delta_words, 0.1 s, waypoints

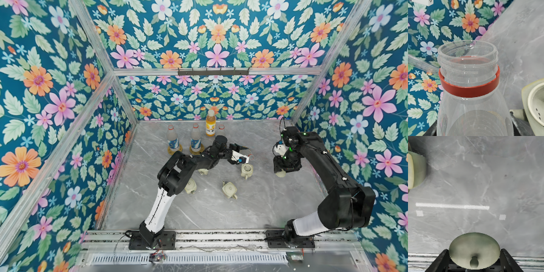R 362 723 369, 0 100 0, 100 0 5, 52. L 220 766 489, 95 27 14, -12 75 -65, 59. Camera 888, -1 78 63, 100 1 0

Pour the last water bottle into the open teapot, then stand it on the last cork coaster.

R away 1 tipaway 0 close 11 L right 1 up 63 away 18 tipnear 16 ccw 6 tipright 9 close 13
